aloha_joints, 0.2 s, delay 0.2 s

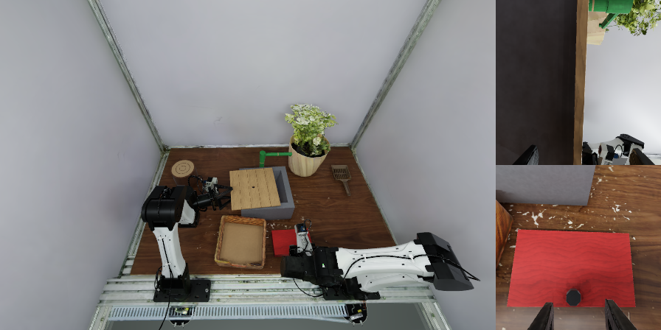R joints 84 69 38 -52 41 77, 126 -127 95, 66 1 -76, 7 -100 5, 46. L joints 0 119 34 85 73 -91, 351 142 120, 28 -96 0, 1 0 100, 75. Camera -121 62 873, 65 0 -76, -1 -100 -1
[0.000, 2.072, 0.587, 1.482, 1.273, -1.581, 0.80, 1.468, 1.205, 0.659, -0.913, 0.712, 1.338, 0.48]

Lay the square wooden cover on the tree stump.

[-0.062, 2.104, 0.625, 1.477, 1.180, -1.583, 0.80, 1.468, 1.208, 0.657, -0.867, 0.777, 1.356, 0.49]
